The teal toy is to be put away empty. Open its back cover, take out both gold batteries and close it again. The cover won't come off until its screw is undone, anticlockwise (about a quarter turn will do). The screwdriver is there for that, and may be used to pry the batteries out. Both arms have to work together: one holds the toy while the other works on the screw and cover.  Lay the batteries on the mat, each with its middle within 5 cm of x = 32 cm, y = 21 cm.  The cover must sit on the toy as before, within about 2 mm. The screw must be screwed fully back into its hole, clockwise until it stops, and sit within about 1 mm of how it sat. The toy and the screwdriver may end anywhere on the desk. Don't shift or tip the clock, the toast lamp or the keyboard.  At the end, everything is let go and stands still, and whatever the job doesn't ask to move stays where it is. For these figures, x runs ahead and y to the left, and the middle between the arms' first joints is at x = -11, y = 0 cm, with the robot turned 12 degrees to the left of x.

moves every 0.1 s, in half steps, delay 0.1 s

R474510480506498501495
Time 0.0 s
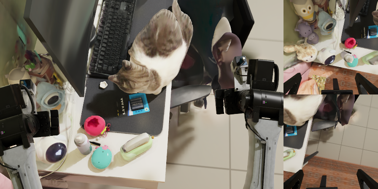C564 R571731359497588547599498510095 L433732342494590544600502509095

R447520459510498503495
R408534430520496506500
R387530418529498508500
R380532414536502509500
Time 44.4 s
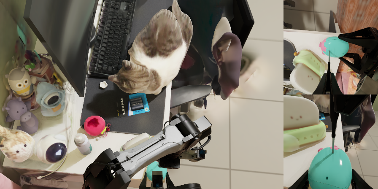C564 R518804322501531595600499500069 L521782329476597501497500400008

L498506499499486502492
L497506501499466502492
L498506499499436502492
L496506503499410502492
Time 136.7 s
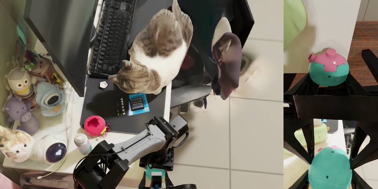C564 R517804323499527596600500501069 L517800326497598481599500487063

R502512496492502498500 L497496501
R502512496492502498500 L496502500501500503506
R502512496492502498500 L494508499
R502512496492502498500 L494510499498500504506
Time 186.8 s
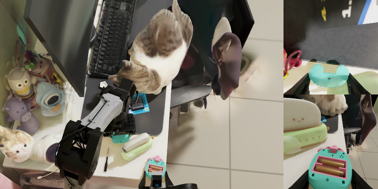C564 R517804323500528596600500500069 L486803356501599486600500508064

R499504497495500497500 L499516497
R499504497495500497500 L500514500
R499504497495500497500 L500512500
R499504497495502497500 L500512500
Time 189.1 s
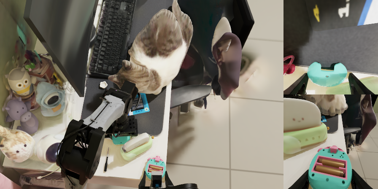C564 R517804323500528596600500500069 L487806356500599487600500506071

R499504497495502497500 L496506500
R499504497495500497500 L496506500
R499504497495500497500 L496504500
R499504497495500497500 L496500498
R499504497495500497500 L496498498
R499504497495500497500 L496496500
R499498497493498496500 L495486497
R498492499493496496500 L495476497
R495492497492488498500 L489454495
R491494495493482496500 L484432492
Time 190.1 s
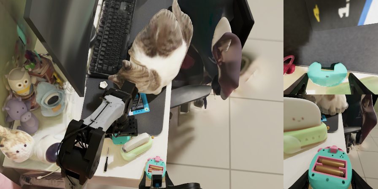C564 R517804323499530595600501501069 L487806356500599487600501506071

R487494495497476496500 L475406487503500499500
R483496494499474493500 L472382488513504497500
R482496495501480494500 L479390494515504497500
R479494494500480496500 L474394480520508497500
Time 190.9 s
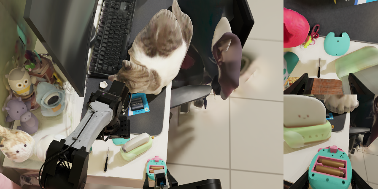C564 R518804323484532593599499517069 L481789349502600495600498502071

R474494489500478500500 L467460441524512501500
R471492487500478500500 L474476449531514500500
R471492487500476500500 L482492461534514499500
R471492487501478498500 L487504464531514500500
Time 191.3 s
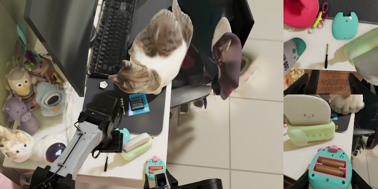C564 R517804323477532592597499524069 L476787337502600503600498497071

R474494489503480499500 L492504480529510501500
R474496489503484499500 L498502499528508498500
R479496492503488499500 L500502504525506499500
R482496491503490499500 L501498507523506498500
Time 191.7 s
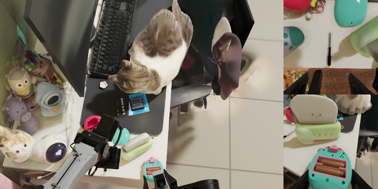C564 R515804322470531590595499531069 L474792329501600509600499491071

R486498493504492497500 L502492510521504497500
R492498494505494496500 L501488512519504498500
R496500495505494496500 L503488513517502497500
R497502496503496495500 L503490513514502498500
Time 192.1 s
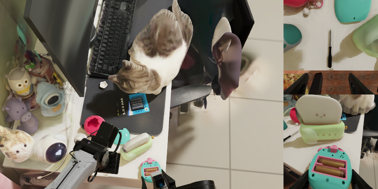C564 R514804322467531589594501534069 L474796328502599513599500490071

R499504497503496495500 L503492513514502498500
R499506497503498495500 L502490514513502500500
R501506498503498495500 L503486515512502499500
R501504498501498494500 L503482517512500499500
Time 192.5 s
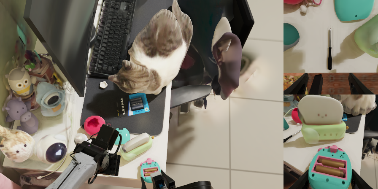C564 R513804321467530589594501535069 L474798328502599514599500489071

R501504498501498494500 L502480514512500499500
R501506498501498494500 L501480512510500498500
R501506498501498494500 L501480512509500500500
R501506498501498494500 L501480512509500500500
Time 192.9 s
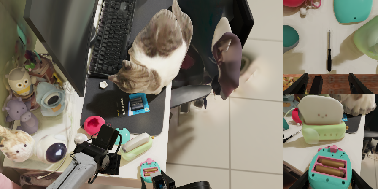C564 R513804321466530589594501535069 L474798328502599516599500489071

R501504498501498494500 L501480512509500500500
R501504498501498494500 L502482510507500499500
R501504498501498494500 L501488507
R501504498501498494500 L502492505
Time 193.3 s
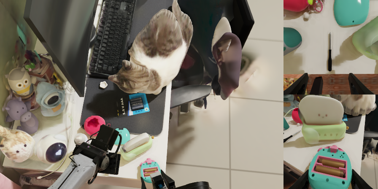C564 R513804321466530589594501535069 L474796329502598519599500489071

R501504498 L503494504
R501504498 L501496503
R501504498
R501504498
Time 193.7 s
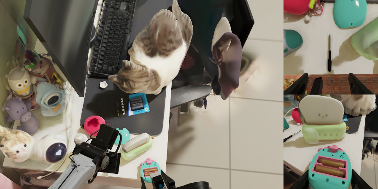C564 R513804321466530589594500535069 L474795330502598520599500489071

R501504498
L500504500500500500494
L502510501500500500494
L502526501500500500488
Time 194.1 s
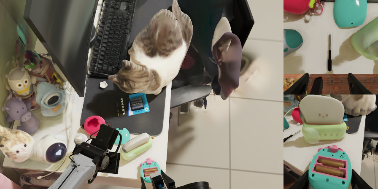C564 R513804321466530589594500535069 L474795329502598519599500489067

L502538501500500500488
L501542498500500500488
L500544496497500501488
L501538498498500499488
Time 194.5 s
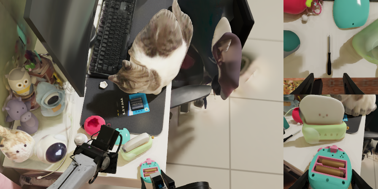C564 R513804321466530589594500535069 L474798330502598520599500489050

L501538498500500500488
L500532496498500499488
L499532493498500499488
L500532496497500501489
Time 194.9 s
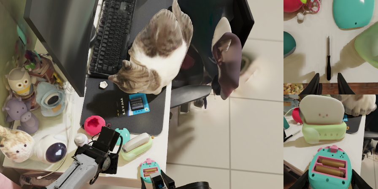C564 R513804321466530589594500535069 L474801330502598520599500489031

L499532493497500501493
L497530492
L497526492
L497524492
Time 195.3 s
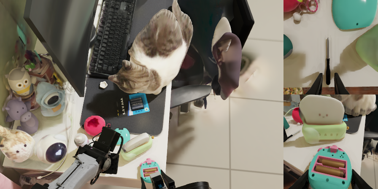C564 R513804321466530589594500535069 L475803331503598521599500489022

L497522489
L497520489
L497520489
L497518489
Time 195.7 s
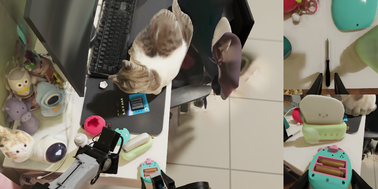C564 R513804321466530589594500535069 L475804331503598521599500489022

L497518489
L497516489
L498510495
L499504497
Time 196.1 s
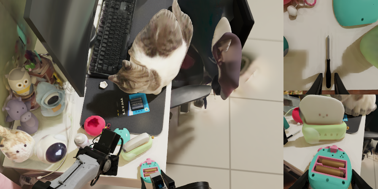C564 R513804321466530589594500535069 L474806330502598520599500488022

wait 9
L501502498500500500495
L501500498500500500495
L501500498499500497491
L503500499499500497492
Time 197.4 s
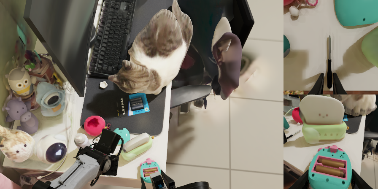C564 R513804321466530589594500535069 L474806330501598520599502489016

L504500497499500497495
L504500497
L504500497
L504500497
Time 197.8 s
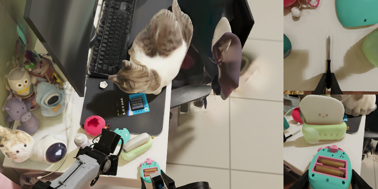C564 R513804321466530589594500535069 L474806330500598521599502489010

L504500497
L505500496
L505500496
L505500496
L504500497
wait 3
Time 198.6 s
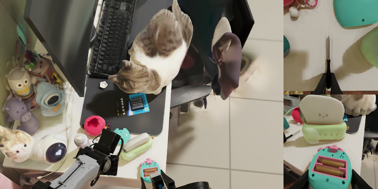C564 R513804321466530589594500535069 L474806330501598521599501488010

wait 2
L499500497498500499495
L499500497498500499495
L499500497499500502495
L499500497499500502495
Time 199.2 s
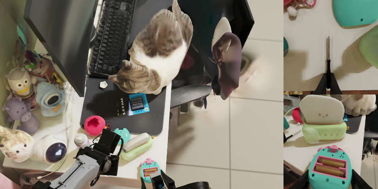C564 R513804321466530589594500535069 L474806330502598520599500488009

L496500498499500502495
L496500498499498502508
hold
hold
hold
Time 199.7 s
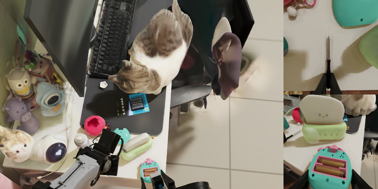C564 R513804321466530589594500535069 L474806330502598520599500489009

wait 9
L499492502
L499484502
L498466495493500501500
L500448491488500501500
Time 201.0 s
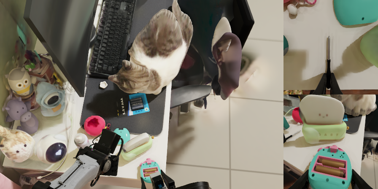C564 R513804321466530589594500535069 L474806329502598518599500489009

L501432485479500501500
L502426474472500502500
L496442451463500502500
L490462427455500504500
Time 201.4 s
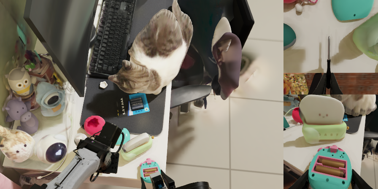C564 R513804321466530589594500535069 L475797327501600509599500489009

L485478410450500506500
L486480408450500506500
L491476412453498505500
L493474416453498503500
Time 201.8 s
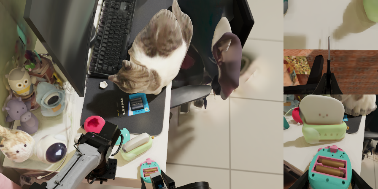C564 R513804321466530589594500535069 L472794315498599485599501489009

L496476428461498502500
L497478440467498503500
L501496462479500501500
L502514479487500500500
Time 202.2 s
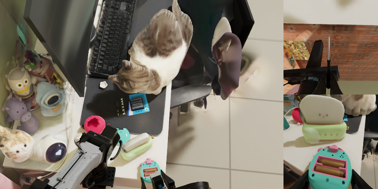C564 R513804321466530589594500535069 L471792305496594467600501490009

L503538495487500500500
L503556504484500501500
L505552516489500499500
L508538524
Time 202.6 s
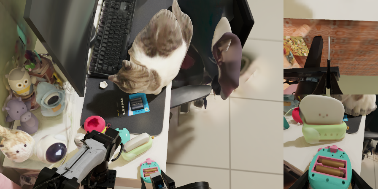C564 R513804321466530589594500535069 L471797303494590458600502491009

L507518535503502495500
L508506542505504496500
L510490555505504496500
L510478564505504496500
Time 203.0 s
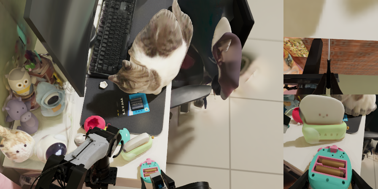C564 R513804321466530589594500535069 L472801306495590456600502492009

L506472564509504496500
L507472573519504494500
L508478576535504493500
L509484583547504492508
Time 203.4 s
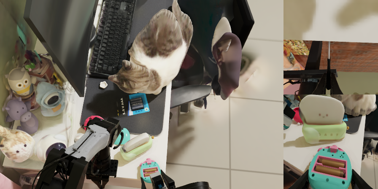C564 R513804321466530589594500535069 L473797310495588453600501492009

L510490586556506492500
L511492589562504493500
L512500582553504493500
L510504577542502497500
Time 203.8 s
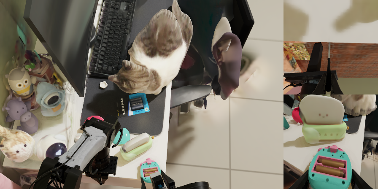C564 R513804321466530589594500535069 L473794314497593464600500492010

L509508574533502497500
L509506570530502498500
L508504563526502498500
L510504559526502498500
